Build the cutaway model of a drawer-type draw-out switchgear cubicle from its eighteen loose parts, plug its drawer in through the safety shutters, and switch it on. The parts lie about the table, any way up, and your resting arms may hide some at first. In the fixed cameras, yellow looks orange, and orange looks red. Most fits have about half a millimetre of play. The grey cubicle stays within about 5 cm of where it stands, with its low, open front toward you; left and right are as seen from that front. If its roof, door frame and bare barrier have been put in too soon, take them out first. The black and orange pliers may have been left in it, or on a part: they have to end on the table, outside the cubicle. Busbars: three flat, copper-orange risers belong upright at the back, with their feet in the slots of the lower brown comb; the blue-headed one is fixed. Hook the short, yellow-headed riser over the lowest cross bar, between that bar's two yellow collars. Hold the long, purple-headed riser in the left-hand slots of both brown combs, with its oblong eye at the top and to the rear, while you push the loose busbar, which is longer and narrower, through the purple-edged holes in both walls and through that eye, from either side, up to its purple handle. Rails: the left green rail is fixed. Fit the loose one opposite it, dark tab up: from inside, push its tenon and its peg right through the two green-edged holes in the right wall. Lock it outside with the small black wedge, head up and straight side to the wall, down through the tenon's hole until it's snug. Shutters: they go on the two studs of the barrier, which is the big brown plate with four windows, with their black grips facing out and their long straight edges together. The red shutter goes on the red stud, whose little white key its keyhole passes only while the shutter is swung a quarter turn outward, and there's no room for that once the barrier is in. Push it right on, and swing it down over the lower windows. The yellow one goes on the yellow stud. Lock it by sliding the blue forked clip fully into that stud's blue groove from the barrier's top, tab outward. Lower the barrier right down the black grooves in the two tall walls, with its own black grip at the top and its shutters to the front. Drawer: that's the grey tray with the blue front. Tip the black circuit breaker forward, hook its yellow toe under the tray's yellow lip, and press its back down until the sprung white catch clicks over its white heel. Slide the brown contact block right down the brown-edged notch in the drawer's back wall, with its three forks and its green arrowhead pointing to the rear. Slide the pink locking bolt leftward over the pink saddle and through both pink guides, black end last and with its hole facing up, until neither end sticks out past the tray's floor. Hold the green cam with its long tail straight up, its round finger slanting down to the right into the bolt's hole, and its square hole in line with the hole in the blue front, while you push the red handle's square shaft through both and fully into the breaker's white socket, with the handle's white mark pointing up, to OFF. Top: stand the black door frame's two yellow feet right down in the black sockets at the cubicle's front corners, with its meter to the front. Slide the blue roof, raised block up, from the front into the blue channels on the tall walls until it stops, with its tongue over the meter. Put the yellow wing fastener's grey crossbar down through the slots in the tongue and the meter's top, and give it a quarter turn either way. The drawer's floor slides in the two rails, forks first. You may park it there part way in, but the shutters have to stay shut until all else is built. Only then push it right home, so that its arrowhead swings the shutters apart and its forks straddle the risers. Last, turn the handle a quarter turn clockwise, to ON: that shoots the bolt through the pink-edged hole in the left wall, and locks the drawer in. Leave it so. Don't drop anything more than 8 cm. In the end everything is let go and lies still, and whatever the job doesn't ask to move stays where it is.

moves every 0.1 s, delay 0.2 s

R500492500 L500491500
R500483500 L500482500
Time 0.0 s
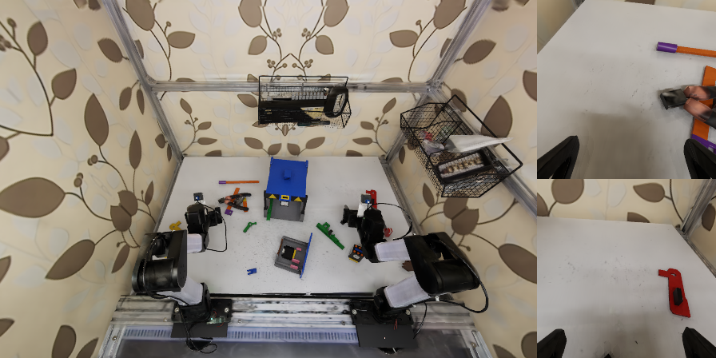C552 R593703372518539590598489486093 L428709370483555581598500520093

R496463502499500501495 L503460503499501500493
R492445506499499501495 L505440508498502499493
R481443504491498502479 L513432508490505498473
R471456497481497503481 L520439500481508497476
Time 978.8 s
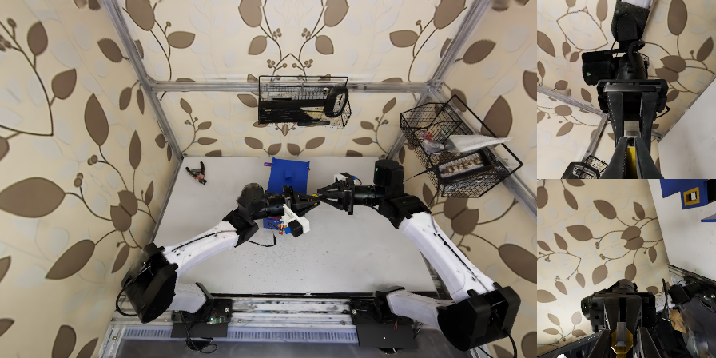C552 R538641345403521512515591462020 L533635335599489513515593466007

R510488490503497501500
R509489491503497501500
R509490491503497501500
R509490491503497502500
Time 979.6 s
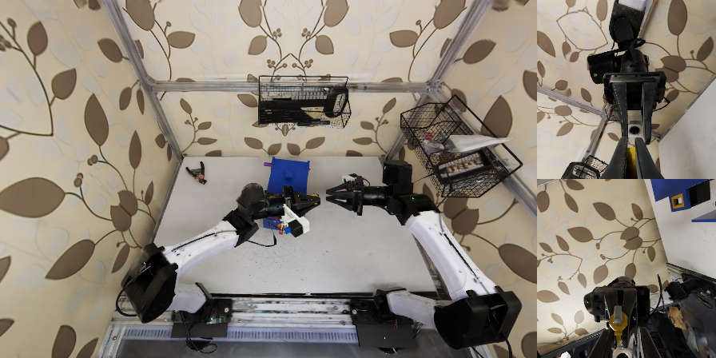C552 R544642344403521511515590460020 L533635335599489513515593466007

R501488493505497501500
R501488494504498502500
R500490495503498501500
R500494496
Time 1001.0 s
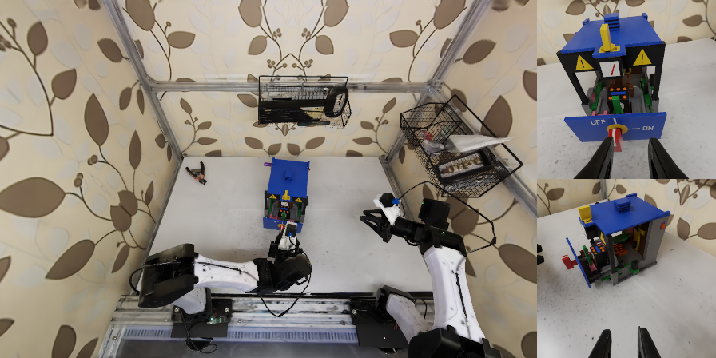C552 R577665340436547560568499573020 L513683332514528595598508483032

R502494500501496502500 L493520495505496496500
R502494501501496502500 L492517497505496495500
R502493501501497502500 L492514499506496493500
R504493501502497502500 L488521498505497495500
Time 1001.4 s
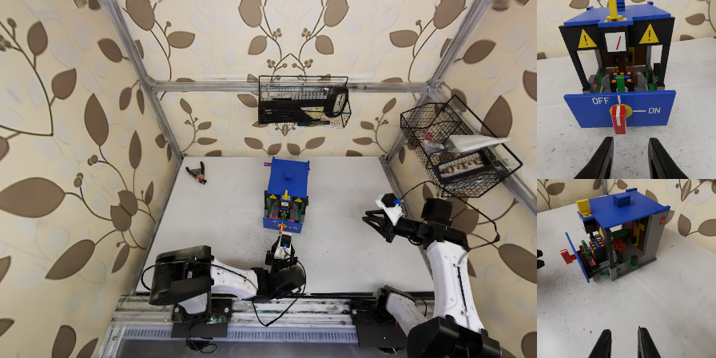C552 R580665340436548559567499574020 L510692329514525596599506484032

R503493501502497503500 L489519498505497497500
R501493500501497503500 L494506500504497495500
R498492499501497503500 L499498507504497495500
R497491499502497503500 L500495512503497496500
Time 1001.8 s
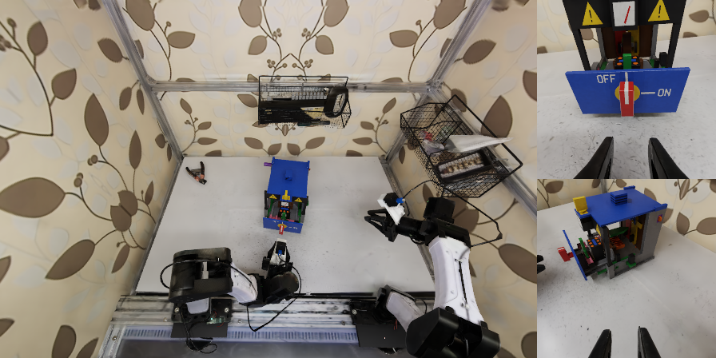C552 R582666341436549560568499574020 L507701328514522597599505485032

R497492499502498503500 L499497514502497498500
R497492499502498503500 L499499514
R497492499502498503500 L501500512
R497493499501498503500 L502501511
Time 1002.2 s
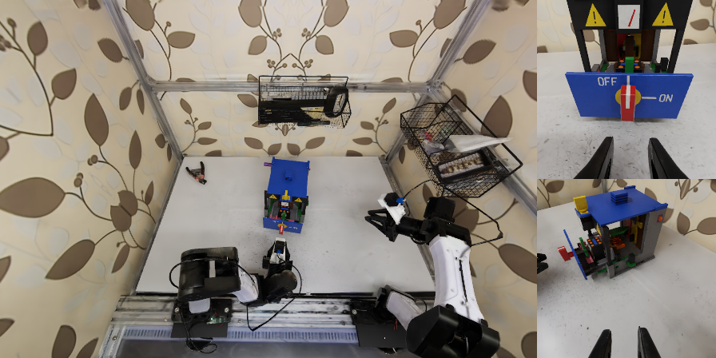C552 R582665341436548559567499574020 L507701331512520597599501487032

R498495499 L503501511
R499498500 L503500510
L503499508
L504498505
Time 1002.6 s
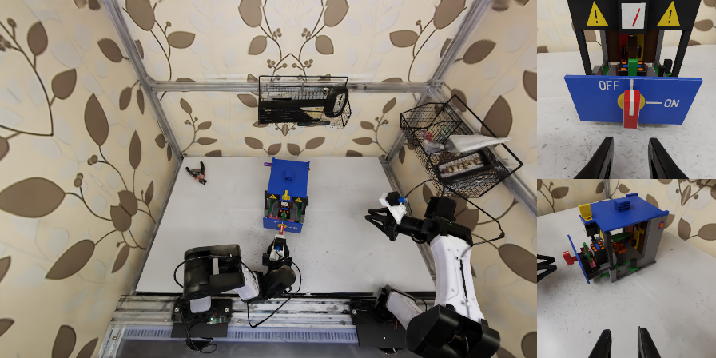C552 R581664341433546559566499575020 L506702333512520597599502487032

L503498504
L503499504
L503499504
L502499504
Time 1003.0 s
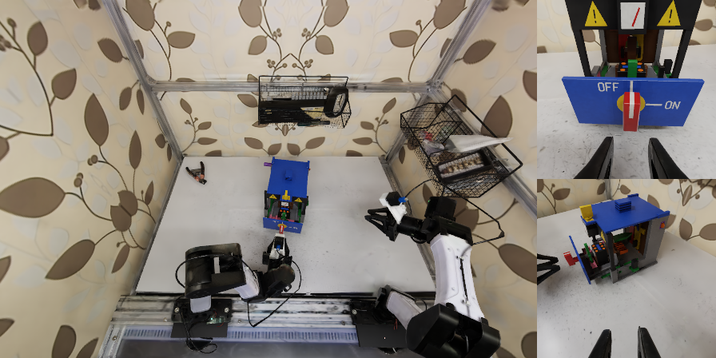C552 R581664341433546559566500575020 L507701334513520597599502487032

L502499503
L502498502
L502499501
hold
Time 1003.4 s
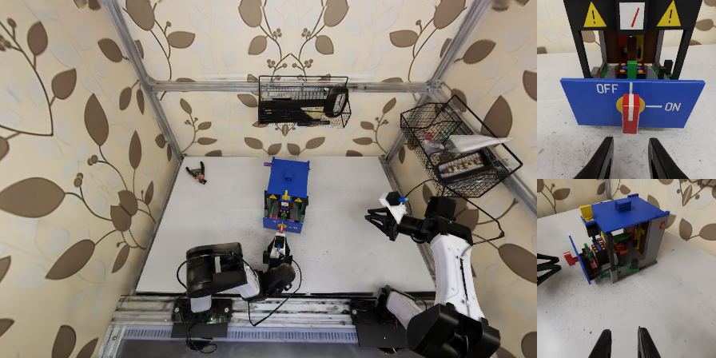C552 R581664341433546559566500575020 L507701334512520597599502487032

hold
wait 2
L500501506
L501501512501500500500
L502502516
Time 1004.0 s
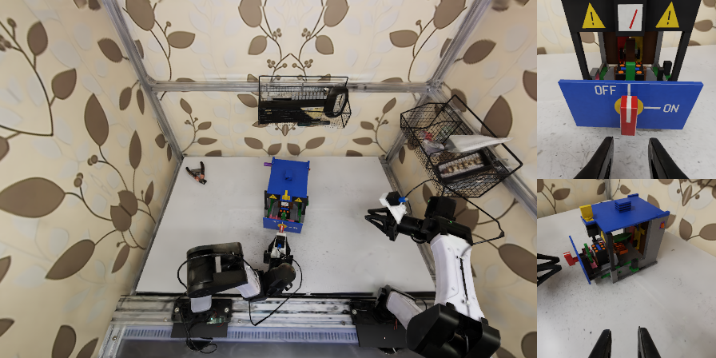C552 R581664341433546559566500575020 L507701335512520597599502487032

L504500515
L505498512
L505498510502502499500
L505499509
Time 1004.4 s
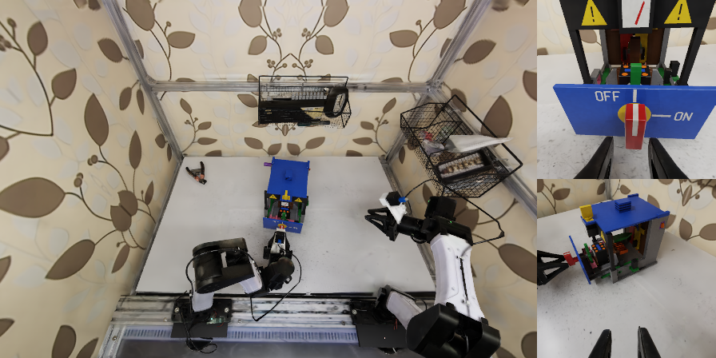C552 R581664341433546559566500575020 L507702340510519598599503489032

L504500507
L504498507
L504498506
L503499505
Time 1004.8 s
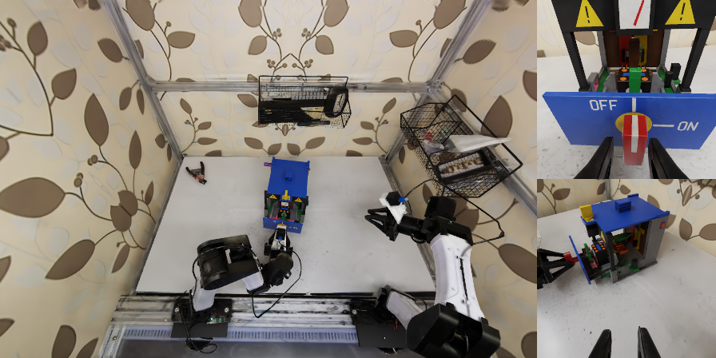C552 R581664341433546559566500575020 L508703343511518598599503488032

L503500504
L502499502
L502500501
L501500500500501499495
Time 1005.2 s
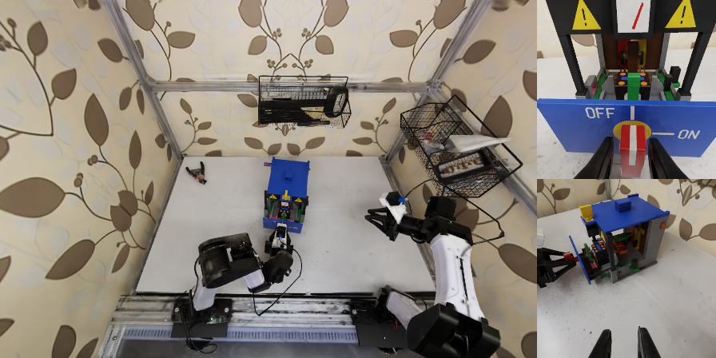C552 R581664341433546559566500575020 L508703345512518598599503488032

L501500500500501499495
L501500500500501499493
L501500500500500499493
L500500500500500500493
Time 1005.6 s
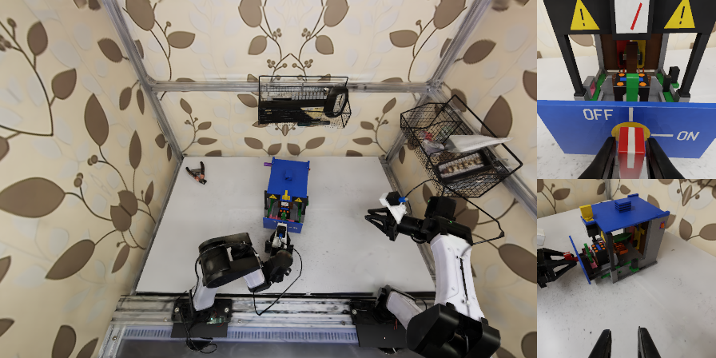C552 R581664341433546559566500575020 L509703345512518598599502487026

L500500500500500500493
L500500500500500500493
L500500500500500500494
hold
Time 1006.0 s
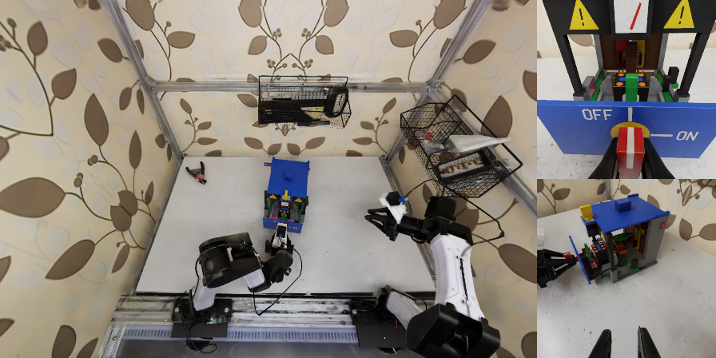C552 R581664341433546559566500575020 L509703345512518598599502487016

hold
hold
L500500499500500500507
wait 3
L500500501499500498500
L500501503499500497500
L501500505
L501500508499500499500
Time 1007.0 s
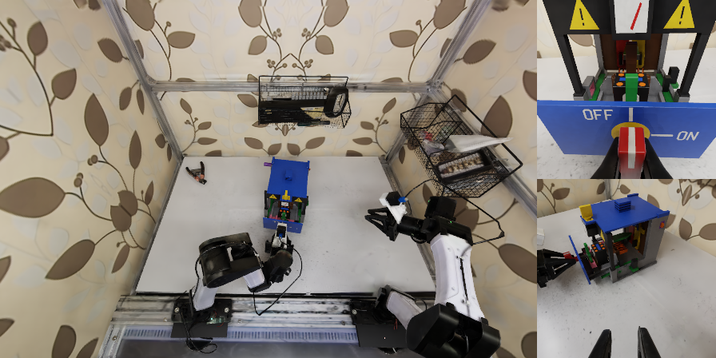C552 R581664341433546559566500575020 L509703345512518598599502487016

L501499510
L502500511
L502500508
L502500509
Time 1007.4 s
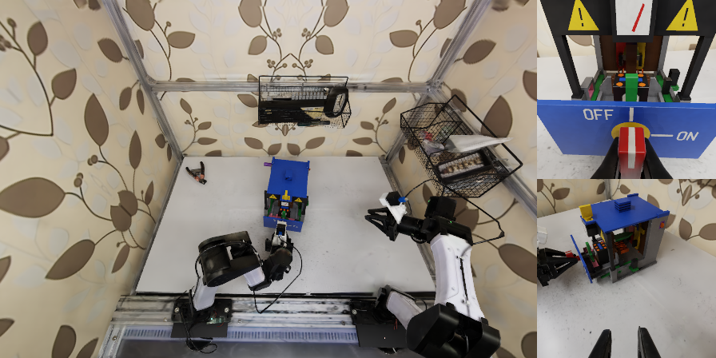C552 R581664341433546559566500575020 L509703347513518597599501487016

L501500509
L501500508
L501500509
L502500509
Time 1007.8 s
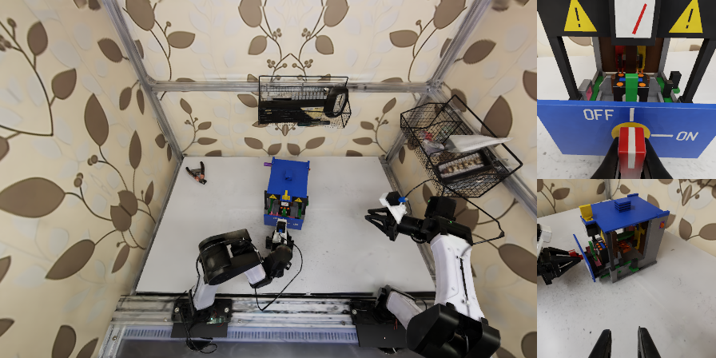C552 R581664341433546559566500575020 L509703349513519597599500487016

L502500509
L502500509
L502500510
L501500509
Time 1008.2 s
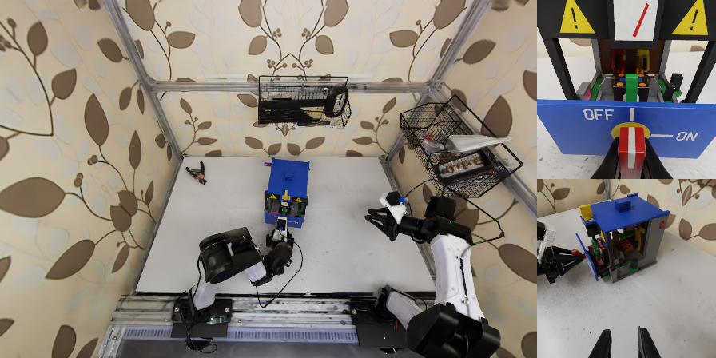C552 R581664341433546559566500575020 L510703351513519597599500487016

L501500509
L501500510
L501500509
L502500510
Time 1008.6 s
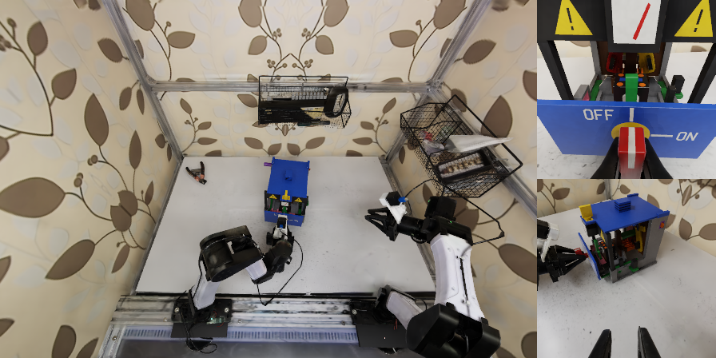C552 R581664341433546559566500575020 L510703353513519597599500487016

L502500510
L501500509
L501501509
L501501509
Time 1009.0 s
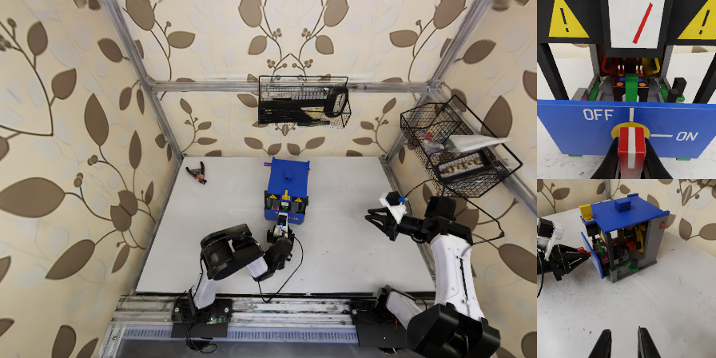C552 R581664341433546559566500575020 L510703356513519597599500487016

L501501509
L501501509
L501501510
L501501509
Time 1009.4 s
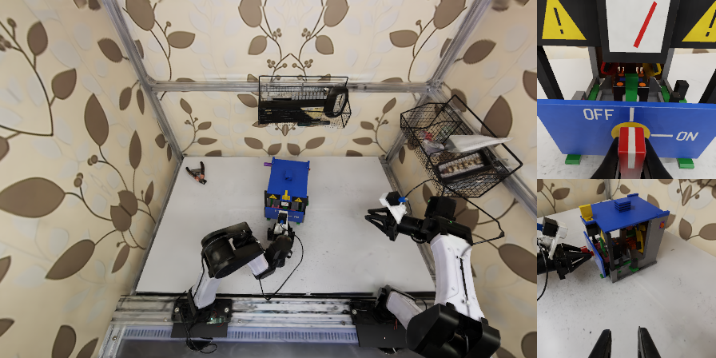C552 R581664341433546559566500575020 L511703357513519597599500487016

L501502509500500502500
L501502508
L500499508500499501500
L498497508501498500500
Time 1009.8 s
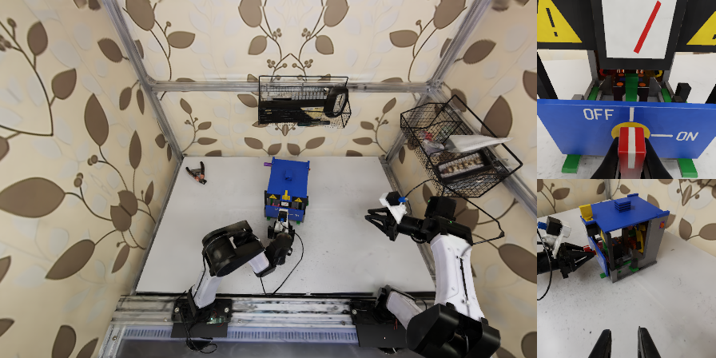C552 R581664341433546559566500575020 L511703359513518598599500487016

L498497506
L497495507
L496493507502498499500
L497493508502498498500
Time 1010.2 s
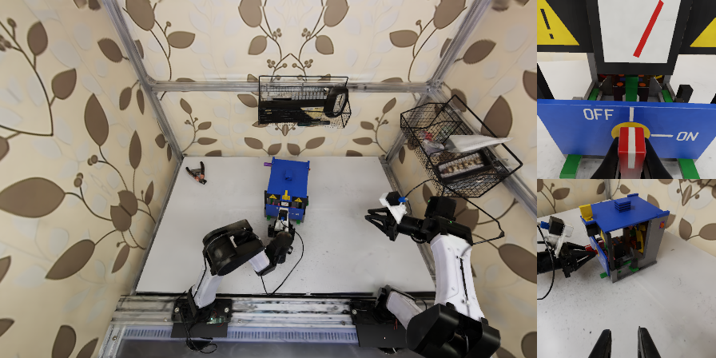C552 R581664341433546559566500575020 L511703360512518598599500487016

L498492508502498497500
L498492508502498497500
L497492507502498497500
L497492507502498497500
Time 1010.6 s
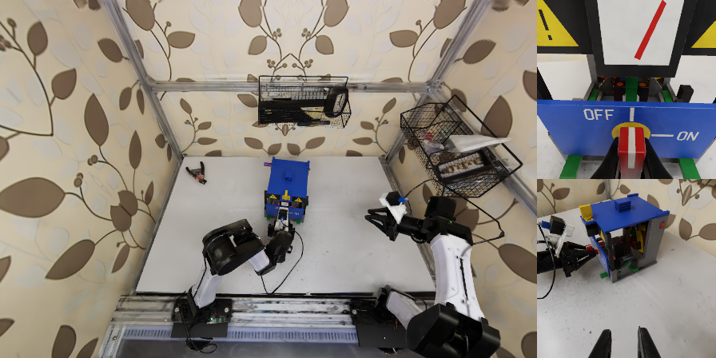C552 R581664341433546559566500575020 L511703361513518597599500487016

L498492507502498497500
L498492507502498497500
L497492507502498497500
L498492507502498498500
L498492507502498498500
L499499501502500504500
L499504496501502510500
L499504496501502510500
L499503496502502513500
L499502497502502515500
L500501498503503519500
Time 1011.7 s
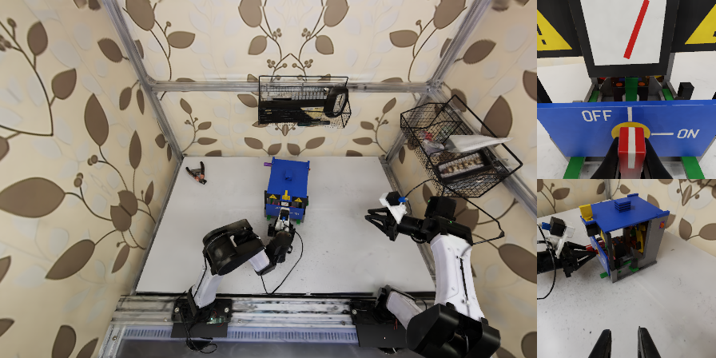C552 R581664341433546559566500575020 L511703361513518598599507486016

L501500498503503522500
L500500499504503524500
L499499499505502526500
L499498499506502528500
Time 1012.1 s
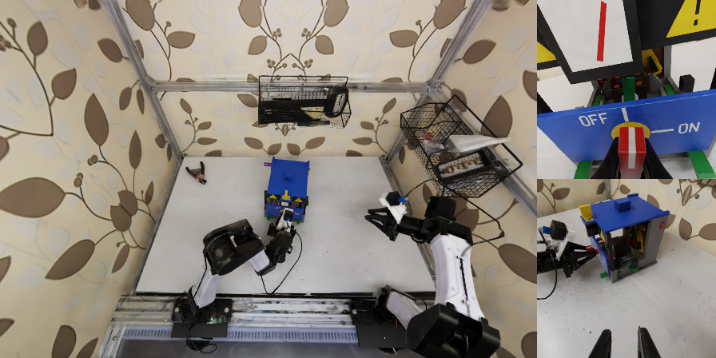C552 R581664341433546559566500575020 L512702361513517598596522484016

L499498500507502530500
L500498500507503533500
L500497500507503535500
L501497500506503531500
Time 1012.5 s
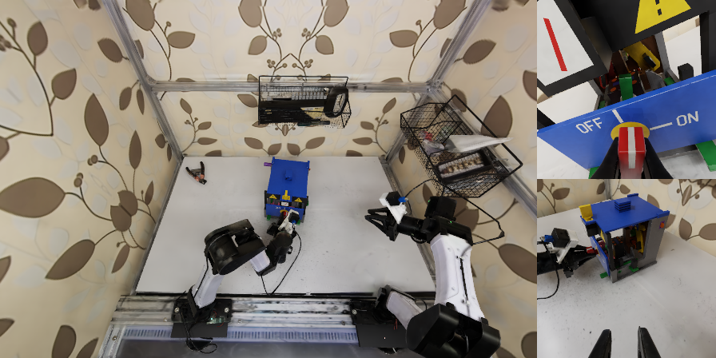C552 R581664341433546559566500575020 L512702361512515598587546482016

L501497499505503527500
L502497499505503523500
L503498499505503521500
L503497499504503521500
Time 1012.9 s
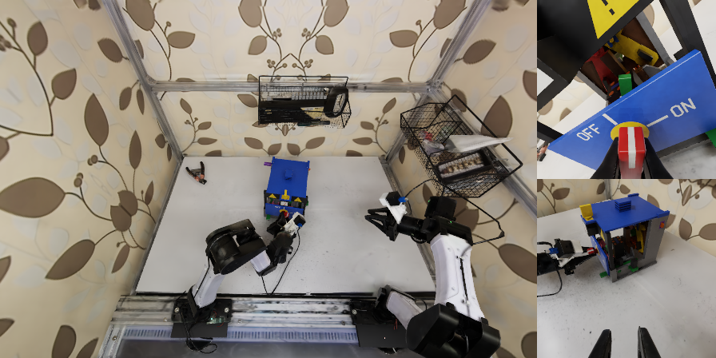C552 R581664341433546559566500575020 L512702361511514598573566483016

L503497498504503520500
L504498498504504520500
L504498498504504520500
L504498498504504520500
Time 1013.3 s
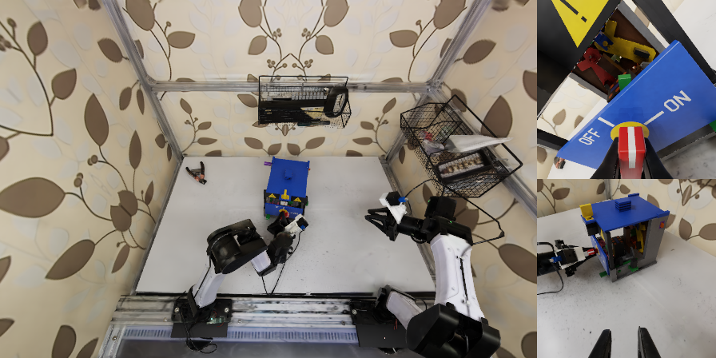C552 R581664341433546559566500575020 L512702361510513599562577484016

L504498498504504520500
L504498498504504520500
L504498498504504520500
L505498498504505524500
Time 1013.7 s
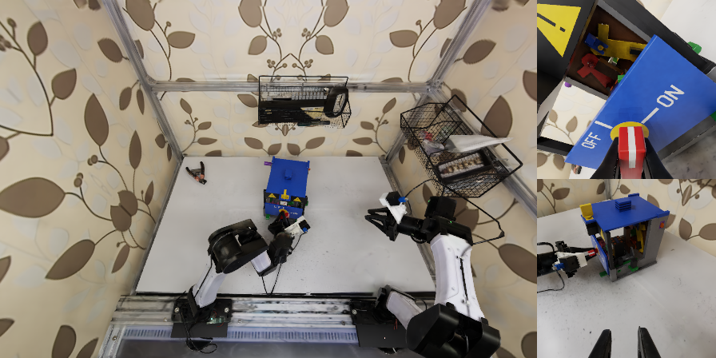C552 R581664341433546559566500575020 L513702361510512599550586485016

L505499497504505528500
L505499497504506531500
L505499497504506532500
L503498500504505530500
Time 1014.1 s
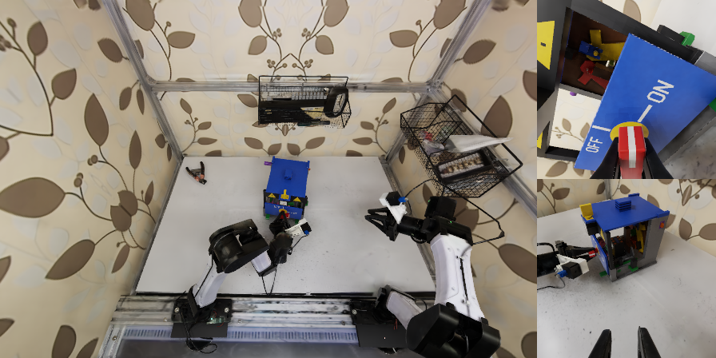C552 R581664341433546559566500575020 L513702361510511599533594486017

L501497502504504527500
L499497504504502524500
L499496504503502519500
L500496504503502520500
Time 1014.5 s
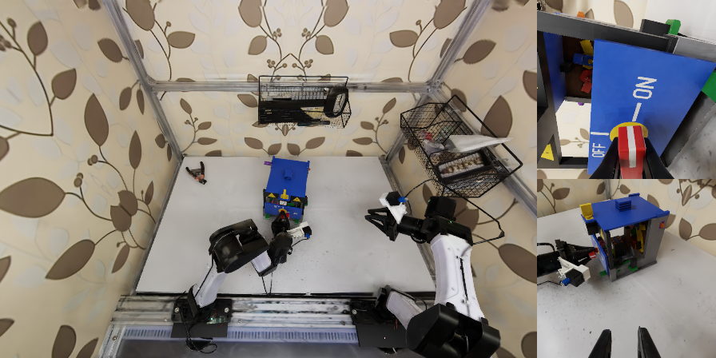C552 R581664341433546559566500575020 L513702361510510599512599488017

L501497503503503522500
L504496502503505522500
L507496502503506522500
L507496502503506517500
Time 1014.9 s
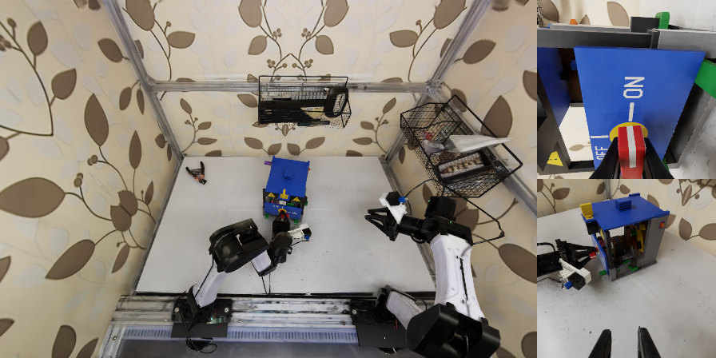C552 R581664341433546559566500575020 L513702361510510599498599490017

L507496502502505513500
L507495502502505508500
L507495502501504505500
L507495502501504504500
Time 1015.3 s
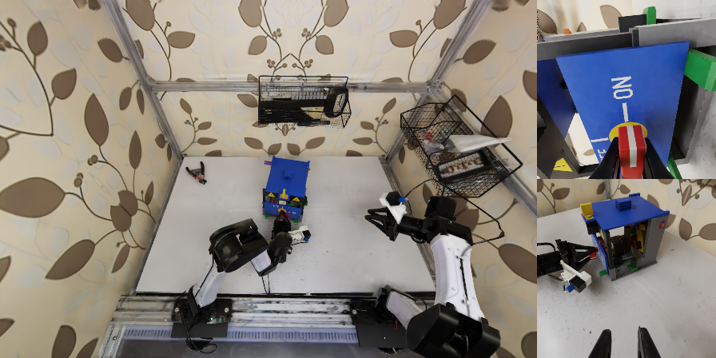C552 R581664341433546559566500575020 L513703361510510599487599491018

L507495502501504503500
L507495502501504503500
L507495502501504503500
L499503498499501503514
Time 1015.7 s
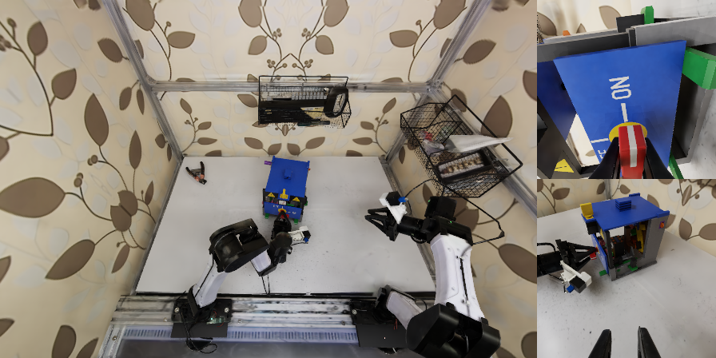C552 R581664341433546559566500575020 L514703361510510599485599491018

L491509495498498502514
L490509495498497501509
L493509493498498501500
L494509493
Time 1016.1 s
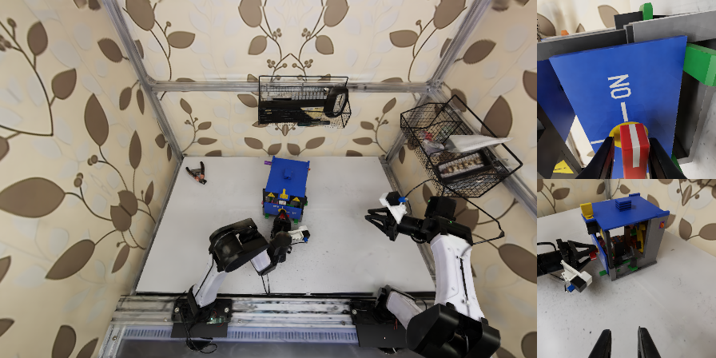C552 R581664341433546559566500575020 L513703362510511599484598491030

L497506490
L499503486499500499500
L498503481
L497502477499500500500
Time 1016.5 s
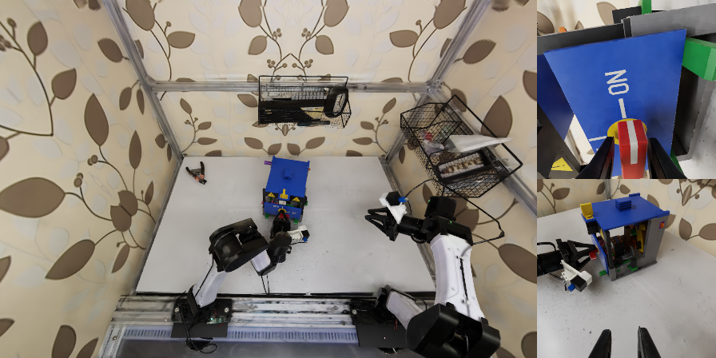C552 R581664341433546559566500575020 L512703362508511599484598491030

L497500479
L497496482500500498500
L498494484
L499493484500501497500
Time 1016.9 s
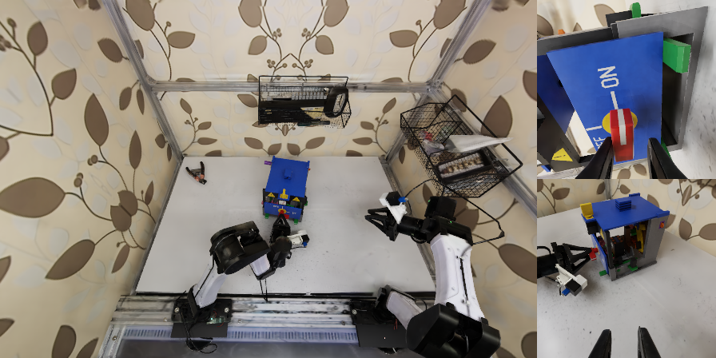C552 R581664341433546559566500575020 L512704357509511599482598490030

L501492485500501497500
L500492485
L500493486
L499495488
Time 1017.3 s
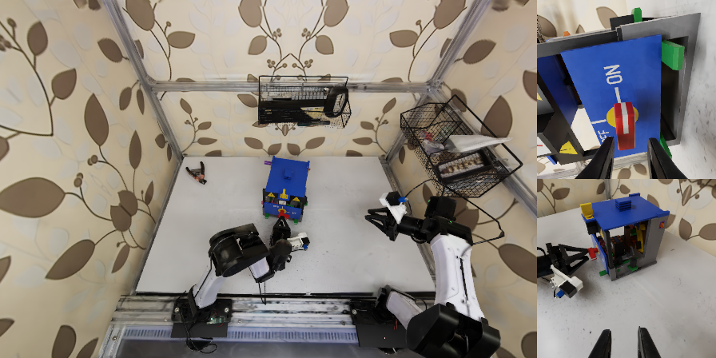C552 R581664341433546559566500575020 L512703355510511599483598491030

L498498491
L497500492
L497500493
L497500493
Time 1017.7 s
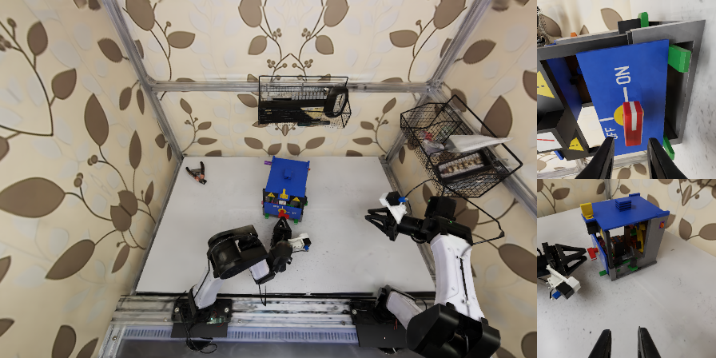C552 R581664341433546559566500575020 L513702354510510599484598492030

L497499493
L498499494
L499499496
hold
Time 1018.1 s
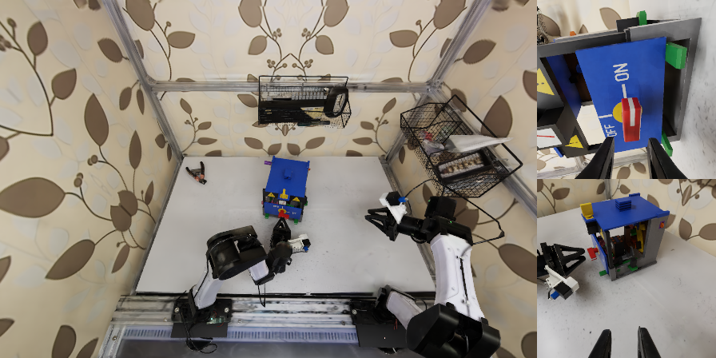C552 R581664341433546559566500575020 L512702352510511599484598491030

hold
hold
hold
hold
